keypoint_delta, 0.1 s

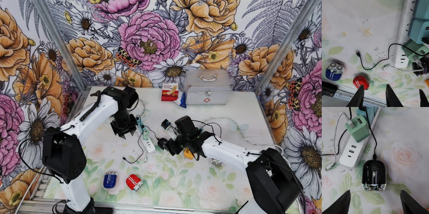R 39 748 386, -46 79 40, 66 1 75, 74. L -156 688 388, 5 99 -9, 88 0 47, 31. Camera 836, -1 78 62, 100 1 0

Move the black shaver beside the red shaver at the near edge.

R495508504503501504497500497 L500500500504500502496500498
